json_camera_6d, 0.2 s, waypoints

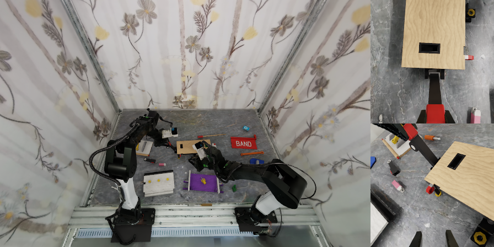R 38 208 875, -72 1 69, 66 -29 69, 24. L -105 122 913, 49 54 68, 11 74 -66, 18. Camera 893, 1 -64 -77
{"right": {"position": [0.038, 0.208, 0.875], "rotation": [-0.203, -0.958, -0.203, 0.659, -0.287, 0.695], "gripper": 0.024}, "left": {"position": [-0.105, 0.122, 0.913], "rotation": [0.863, -0.404, -0.305, 0.112, 0.740, -0.663], "gripper": 0.018}}

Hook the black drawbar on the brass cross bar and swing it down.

{"right": {"position": [0.038, 0.209, 0.875], "rotation": [-0.204, -0.958, -0.202, 0.659, -0.287, 0.695], "gripper": 0.024}, "left": {"position": [-0.109, 0.124, 0.913], "rotation": [0.794, -0.443, -0.417, 0.082, 0.757, -0.648], "gripper": 0.004}}
